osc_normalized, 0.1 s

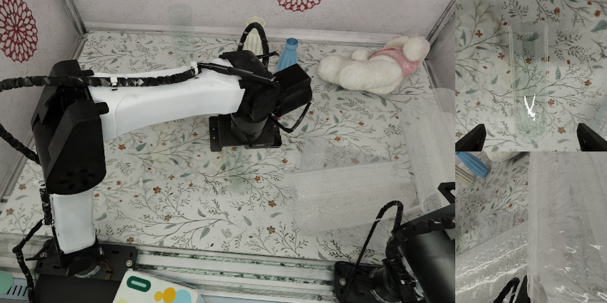R 160 -395 151, 68 29 -68, -9 -88 -47, 3. L 248 2 136, 28 7 -96, 16 -99 -2, 90. Camera -121 3 692, 52 4 -85, 8 -100 0

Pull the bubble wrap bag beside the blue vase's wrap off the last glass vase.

[-0.002, -0.002, -0.050, 0.036, 0.001, 0.002, 1.00, 0.003, 0.002, 0.001, 0.003, -0.005, 0.000, -0.97]
